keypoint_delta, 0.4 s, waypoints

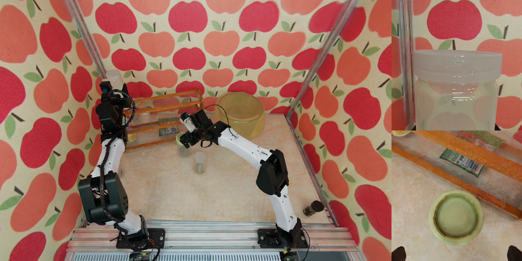R -35 689 555, -48 73 48, 71 1 70, 95. L -332 444 626, -10 -29 95, 99 1 10, 54. Camera 883, 0 76 65, 100 0 0

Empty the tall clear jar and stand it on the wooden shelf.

R502498499497502498504501504 L502502501475504500511506501
